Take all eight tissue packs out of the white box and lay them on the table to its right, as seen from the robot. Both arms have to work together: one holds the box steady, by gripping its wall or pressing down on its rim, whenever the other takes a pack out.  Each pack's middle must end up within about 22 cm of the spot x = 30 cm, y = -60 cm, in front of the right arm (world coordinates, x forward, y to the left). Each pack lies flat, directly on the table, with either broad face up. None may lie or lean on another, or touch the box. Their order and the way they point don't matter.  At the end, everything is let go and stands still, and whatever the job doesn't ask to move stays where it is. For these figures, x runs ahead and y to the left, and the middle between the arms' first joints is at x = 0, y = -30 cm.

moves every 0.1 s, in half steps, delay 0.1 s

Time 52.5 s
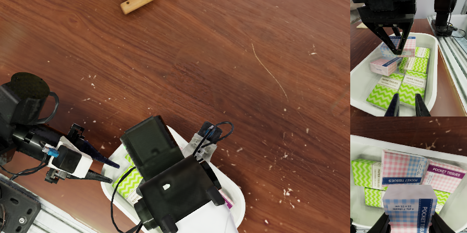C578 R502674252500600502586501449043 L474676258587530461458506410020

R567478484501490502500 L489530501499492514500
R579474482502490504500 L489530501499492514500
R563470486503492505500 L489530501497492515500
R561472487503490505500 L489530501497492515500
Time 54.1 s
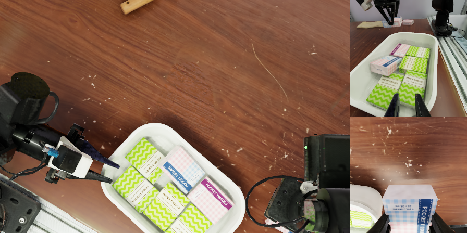C578 R550674244501600498587499451043 L474676258587530461458506410020

R558504502511488503500 L489530501497492515500
R570510498510490501500 L489530501497492515500
R557506501510490501500 L489530501497492515500
R555510504510488501500 L489532501497492515500
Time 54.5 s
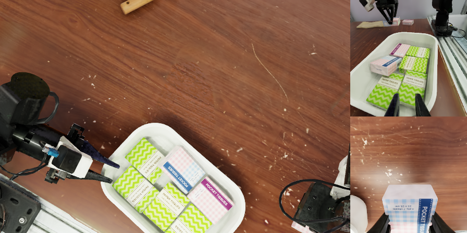C578 R561677242500600499587499451043 L474676258587530461458506410020

R559514504509488500500 L489532501497492515500
R573522501507490501500 L489530501497492515500
R559520500505492502500 L489530501499492514500
R558522502505492502500 L489530501499492514500
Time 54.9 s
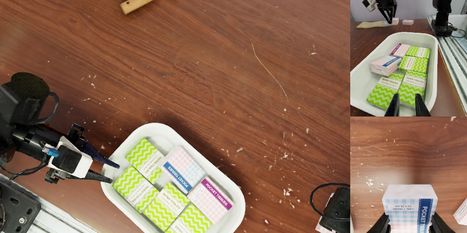C578 R570679241501600501587500452043 L474676258587530461458506410020

R557524503506492499500 L489530501497492515500
R557524505506494499500 L489530501497492515500
R555522504506496499500 L489530501497492515500
R538514507506494499500 L489530501497492515500
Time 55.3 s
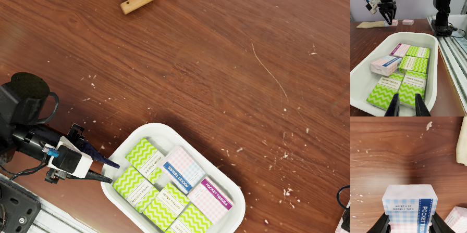C578 R582684239501600500587499451043 L474676258587530461458506410020

R521516509507494501500 L489530501497492515500
R511518508505496502500 L489530501497492515500
R505522504 L489530501497492515500
R501522502 L489530501497492515500
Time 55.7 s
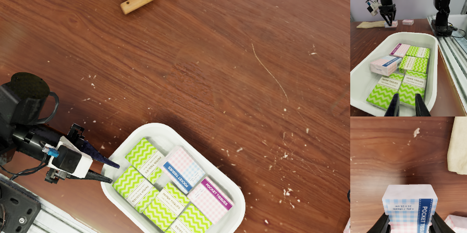C578 R585687239501600500587499451043 L474676258587530461458506410020

R501518502503498501500 L489530501497492515500
R503516505 L489530501497492515500
R504516503503500501500 L489530501497492515500
R503518501 L489530501497492515500
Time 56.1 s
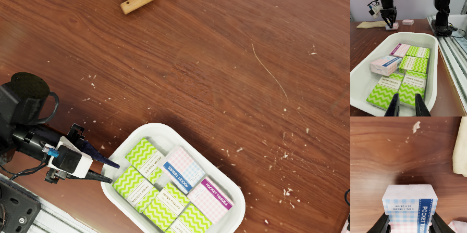C578 R585690238500600499587499451043 L474676258587530461458506410020

R502512504 L489530501497492515500
R500506504 L489530501497492515500
R501500506 L489532501497492515500
R500500504 L489532501497492515500
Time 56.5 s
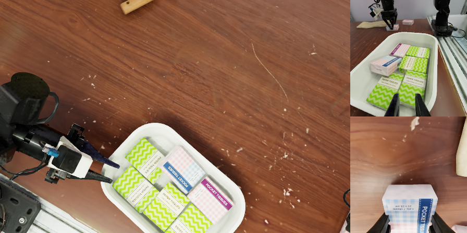C578 R586692238500600499587499451043 L474676258587530461458506410020

R500500504 L489530501497492515500
R500500504 L489530501499492514500
L489530501499492514500
L489530501497492515500
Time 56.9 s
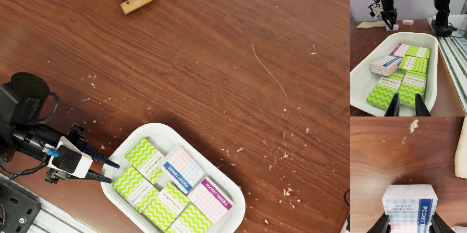C578 R586692238501600500587499451043 L474676258587530461458506410020

L489530501497492515500
L489530501497492515500
L489530501497492515500
L489530501497492515500
L489530501497492515500
R498498501499500503526 L489530501497492515500
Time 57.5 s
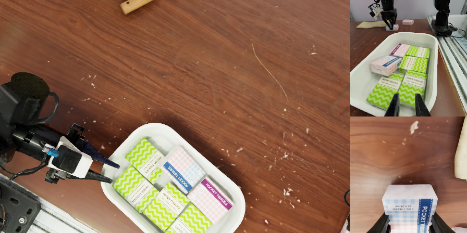C578 R586692238500600500587500451043 L474676258587530461458506410020

R497498499499500503526 L489530501497492515500
R498498501500500500517 L489530501497492515500
L489530501497492515500
L489532501497492515500
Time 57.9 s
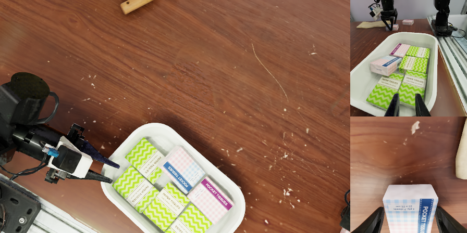C578 R586692239500600501587500451068 L474676258587530461458506410020

L489530501497492515500
R493482492496496502500 L489530501497492515500
R490464485494492506500 L489530501499492514500
R485430490497478506494 L489530501497492515500
R484400500505464504494 L489530501497492515500
R470388512512454500490 L489530501497492515500
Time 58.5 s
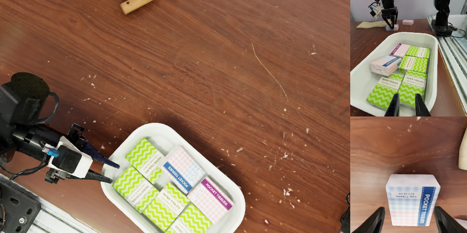C578 R585688237497600497590501456065 L474676258587530461458506410020

R454392516512450500494 L489530501497492515500
R432420521510450501491 L489530501497492515500
R419442526510452501493 L489530501497492515500
R435462519507464501500 L489530501497492515500
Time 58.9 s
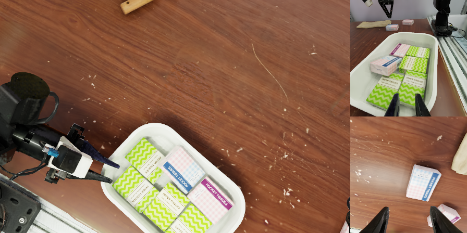C578 R578674240498600502598503478053 L474676258587530461458506410020

R435472522509470500493 L489530501497492515500
R432480526512472500494 L489532501497492515500
R420484533513470499500 L489532501497492515500
R413488532512468500494 L489530501497492515500
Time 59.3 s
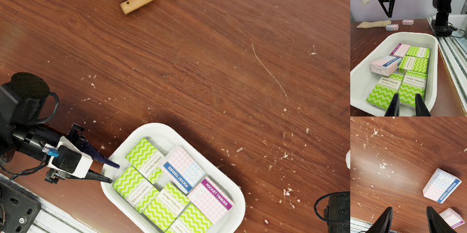C578 R567671244496600503600504496046 L474676258587530461458506410020

R413494529512470500494 L489528501499492514500
R413498529512472500500 L489530501499492514500
R439498522510482501500 L489530501497492515500
R437498523510482501493 L489532501498492517500
